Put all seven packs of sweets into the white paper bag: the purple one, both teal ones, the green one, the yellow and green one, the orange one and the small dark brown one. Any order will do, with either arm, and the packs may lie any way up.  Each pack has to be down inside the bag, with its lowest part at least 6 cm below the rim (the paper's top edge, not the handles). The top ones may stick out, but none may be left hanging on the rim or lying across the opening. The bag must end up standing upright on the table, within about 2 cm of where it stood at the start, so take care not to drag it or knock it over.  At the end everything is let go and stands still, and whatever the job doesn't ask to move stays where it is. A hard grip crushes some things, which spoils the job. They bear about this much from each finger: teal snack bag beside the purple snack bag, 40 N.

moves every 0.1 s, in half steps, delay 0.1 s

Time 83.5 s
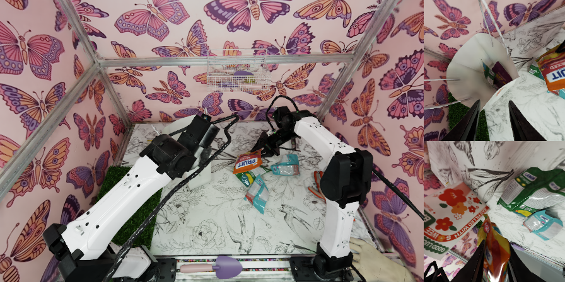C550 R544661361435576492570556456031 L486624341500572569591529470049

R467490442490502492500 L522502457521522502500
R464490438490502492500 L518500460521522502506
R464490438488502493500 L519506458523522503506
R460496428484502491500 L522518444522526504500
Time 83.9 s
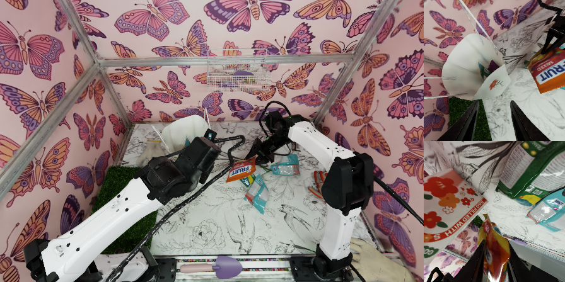C550 R537661353437577487573552454031 L489626333507567574586533462053

R468496440488502493500 L517510457519520501500
R467496437488502491500 L516506461522520500507
R468494435488504491500 L518510460522522500507
R462494429487504490500 L519522447522526504500
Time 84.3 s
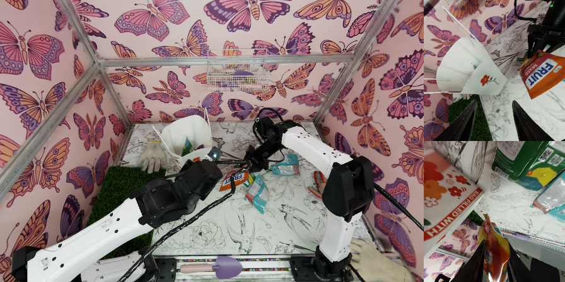C550 R529662342440578480575545451031 L492630323516561578579539453060

R468494440488502493500 L516512459519520501500
R470494441488504493500 L516512461519518501507
R469498438486504492500 L516516459521520502507
R463498427484504491500 L517524447523524503500
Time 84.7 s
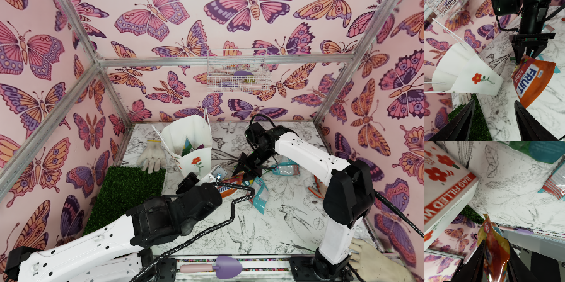C550 R523662334443578474576540449031 L495633316523556579572544447065

R468494440488502493500 L512518460519518501500
R484492464493504495500 L513518458520520499507
R501492487497506497500 L516520455522520500507
R510492496 L517528447521524502500
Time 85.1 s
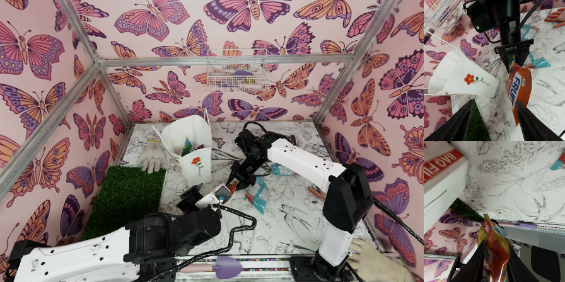C550 R516663325445578469578534448031 L498637307533550580564551442072

R510492496 L512516466517516500500
R510492496 L505512476515510500500
R511492494 L504512478513508499500
R511492494 L506516474513510501500
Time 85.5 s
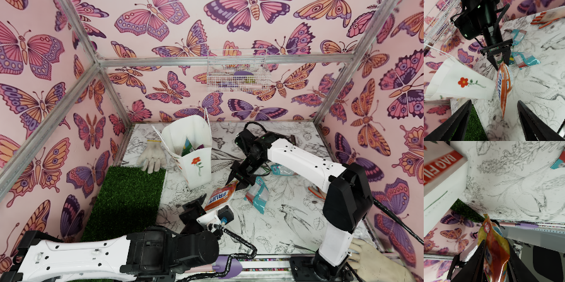C550 R516663325445578469578534447031 L500640299541545579556557439073

R511492494 L505516476511510500500
R511492494 L502512484509508499500
R511492494 L501512487509506499500
R510492496 L501512487509506499500
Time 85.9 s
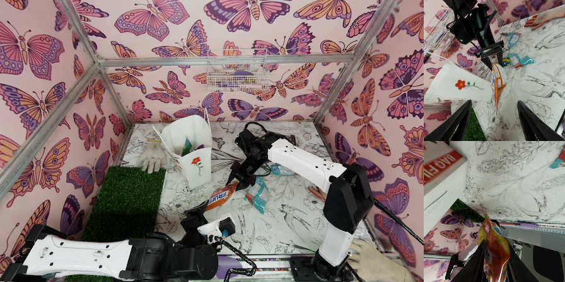C550 R516663325445578469578534447031 L502642296545542579552559438073

R509496499 L501514486508506501500
R506500500 L501514486506506500500
R504504500 L499510491505504498500
R503504497 L497510497
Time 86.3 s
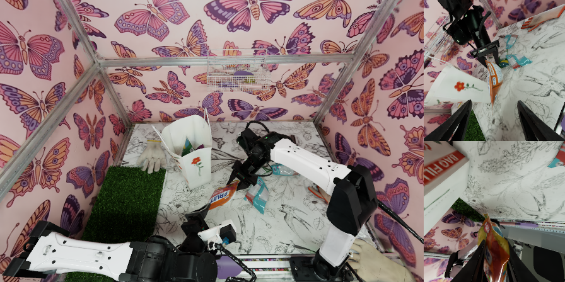C550 R517661325444578470577535447031 L502643293548541578549562438073

R503504499 L496510500
R503504499 L497508501
R503504499 L497508501
R503504499 L497510501
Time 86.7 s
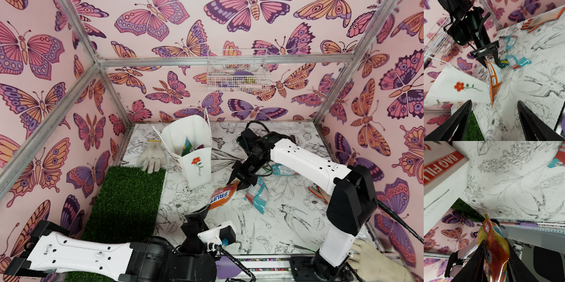C550 R517661325445578470577535446031 L502643293548540578549561438073

R503504499 L496510500
R503504499 L496510500
R503504499 L496510500
L496510500
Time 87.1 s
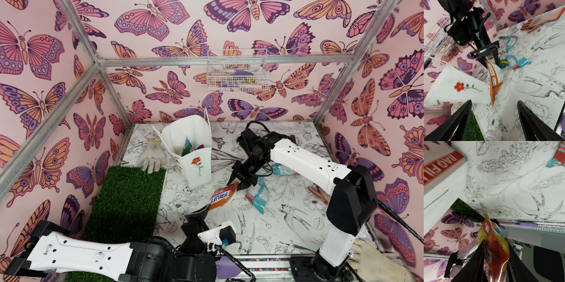C550 R517661325445578470577534446031 L502643293548539578549561438073

L496510500
L498508499
hold
hold
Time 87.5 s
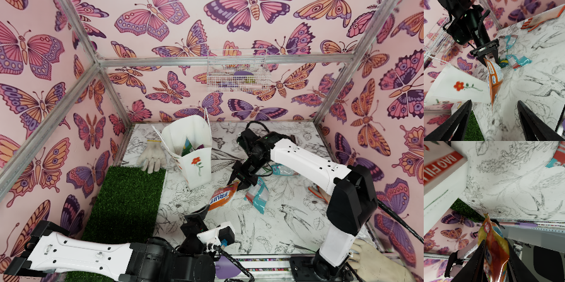C550 R518662325445578470577534446031 L502644293548539578549562439073

hold
hold
hold
hold
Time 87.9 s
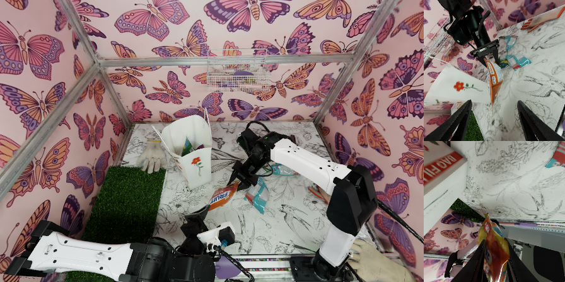C550 R518662325445578470577534446031 L502644293548539578549562439073

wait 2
L512506524
L522512543
L525514545
L534512533498508499495
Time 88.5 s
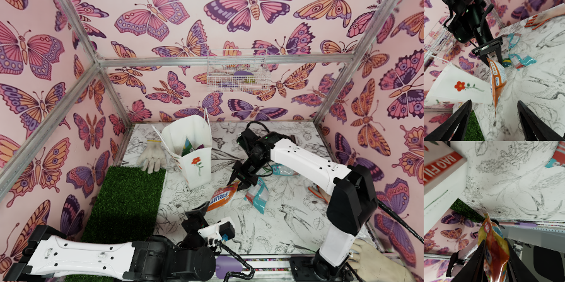C550 R518662325445578470577534446031 L502645298545538581551563442073

L540508523497512497495
L539510522497512497500
L536508519497510497500
L532506513497510497500
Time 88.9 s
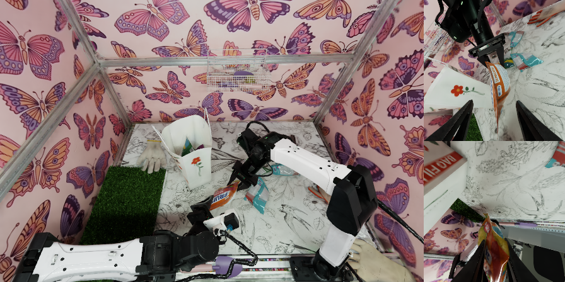C550 R518662325445578470577534446031 L505648304544539581549565442069

L527498507496510494500
L523500507496508494500
L522504509496508494500
L522506511495506496500
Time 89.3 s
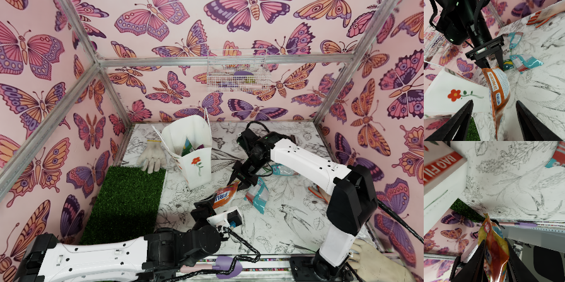C550 R518662325445578470577534446031 L507648305546539580549564441069

L522508511497506497500
L520502508498506495500
L516500504496506494495
L513498501496506494495
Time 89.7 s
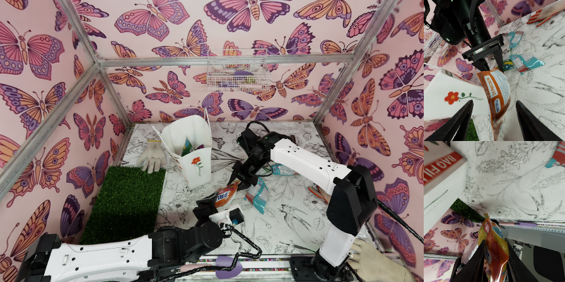C550 R518662325445578470577534446031 L509650307546539580548564441068

L512498498496506494491
L512498498498506495491
L512498498497506497491
L512498498497506497491
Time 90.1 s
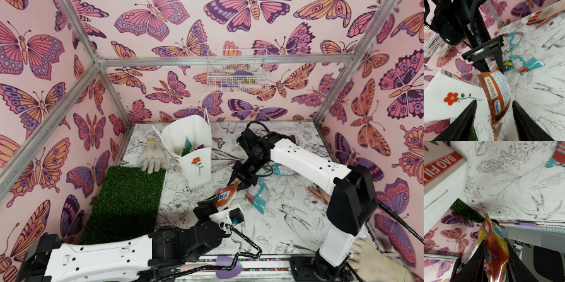C550 R518662325445578470577534446031 L509650307546539580548564441056

L512498498495504496491
L511496500496504494491
L511496500496504494491
L509496499496504494491
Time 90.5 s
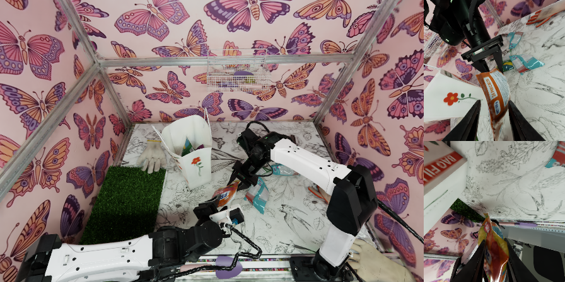C550 R518662325445578470577534446031 L509650307546539580548564441041

L511496500496504494491
L509496499496504494491
L509496499496504494491
L508496501498504495491
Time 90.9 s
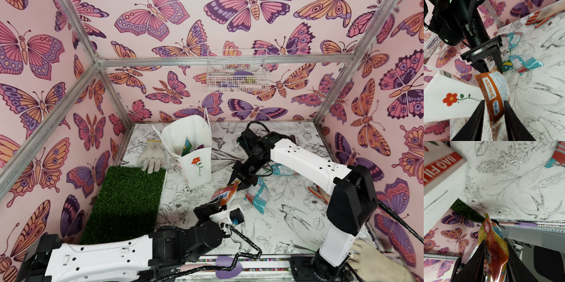C550 R518662325445578470577533446031 L509650307547539579548564440030

L508496501498502495491
L508496501498502495491
L508496501498504495491
L509496499498504495491
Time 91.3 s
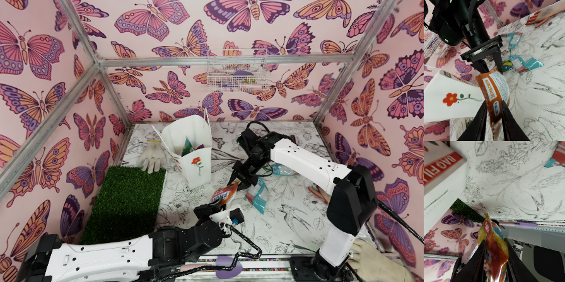C550 R518662325445578470577533446031 L509650307547539579548564440022

L509496499498504495491
L508496501498502495495
L508496501498502495495
L508496501497504497495
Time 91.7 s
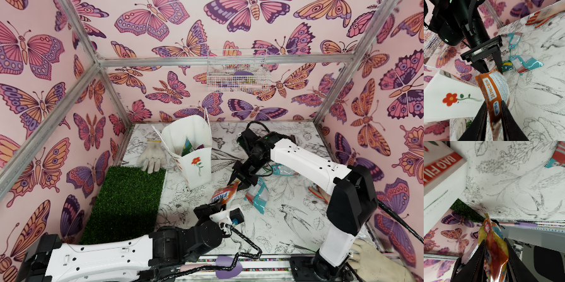C550 R518662325445578470577533446031 L509650307547539579548564440022

L508496501497504497506
L509494499
L509494499498504495500
L509496499498504495500
L508496501497502497500
L509494499498502495500
L509494499497504497500
L508494501
L509496499
L509494499497504497500
L509494499497504497500
L509494499497504497500
L509496499
L509496499
L509494499
L509494499
L509494499
L509496499
L509494499
L507494499
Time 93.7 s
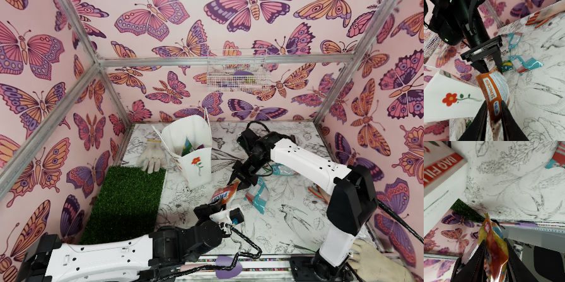C550 R518662325445578470577534446031 L509650307547539579548564440022

L507494499
L507494499
L507494499
L507494499
R498500499500500500536 L507494499
R498500499500500500536 L507494499
R500500500500500500521 L504492500
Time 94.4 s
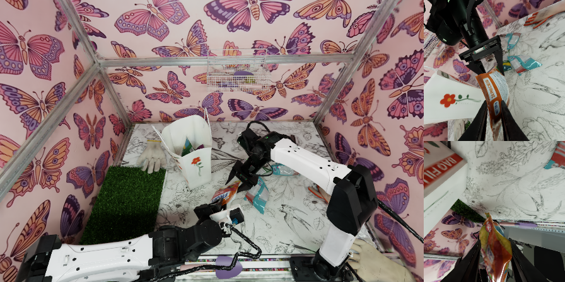C550 R518662325445578470577533446056 L510651307548540578547563438022

L501488503
L500488504501496496500
L500486506504496495500
R514480508 L500486506504496495500
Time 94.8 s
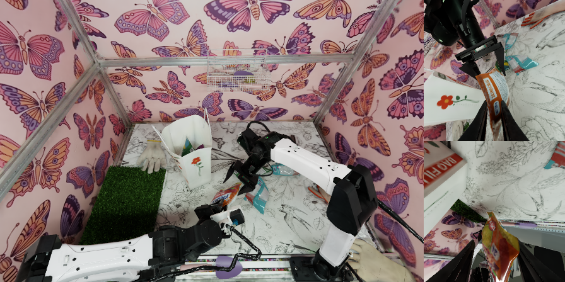C550 R518662325445578470577533446066 L510651306549542576546562437022

R528460516 L500486506504496495500
R547426528 L488440514500486489500
R564400539 L473396524496476483500
R574434542508496497500 L467374530494470476500
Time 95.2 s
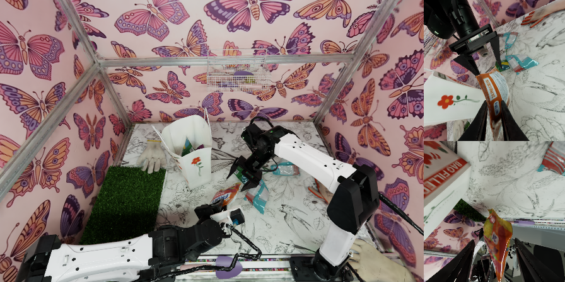C550 R522655329445578472576535446066 L510649306549542576546562436022

R576478537511492489500 L458378530493466474500
R576518535514490482500 L450408527490466481500
R558524532514490482500 L455446521491472490500
R558522545521490480500 L456446523491470490500
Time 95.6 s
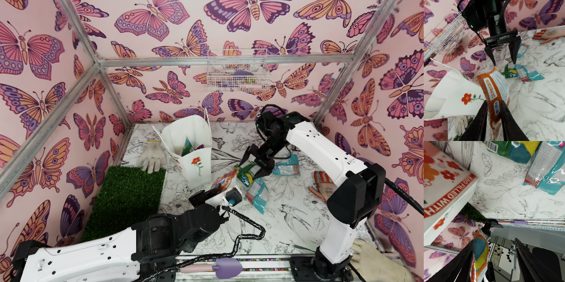C550 R533650336446581475577536448066 L507630310545540580561552440022

R563518553525492480500 L455446525491470490500
R572522563530492478500 L453428531491466486500
R563518553525494480500 L459438527493470486500
R561520557527492481500 L457444526493470486500
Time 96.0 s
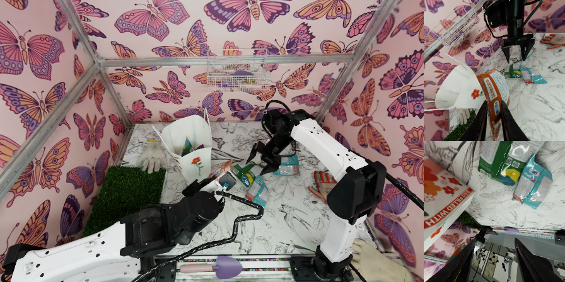C550 R542653342453586482581534453066 L503621313539542582569545444022

R563520564528492479500 L456448530490470487500
R570522573532492478500 L452440533488468487500
R560518565527494481500 L462448526493474486500
R560518565529494481500 L464454524491476486500
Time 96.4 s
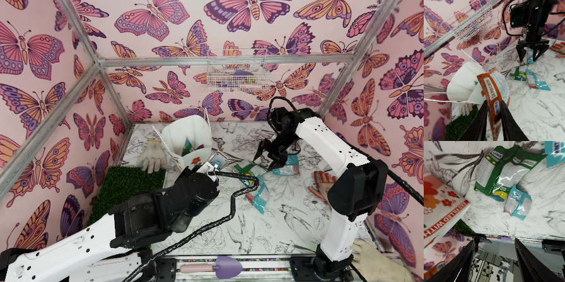C550 R551657349460591489585532458066 L498611318531544584579537451021

R564520567530492480500 L464458526488476487500
R572522574532492478500 L462446535484472485500
R561520563527494481500 L471454525488478487500
R563524564525494480500 L467460528488478487500
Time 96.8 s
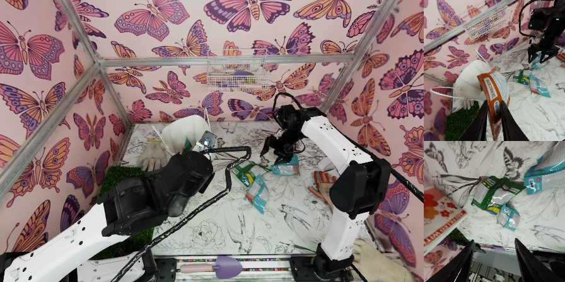C550 R561659358467595500588530465066 L493602324524547585588527460021

R565526565526494478500 L464466531486478488500
R575530571529494477500 L459456542484474487500
R562526559525496480500 L470464531487480488500
R565528563526496478500 L470472533487482488500
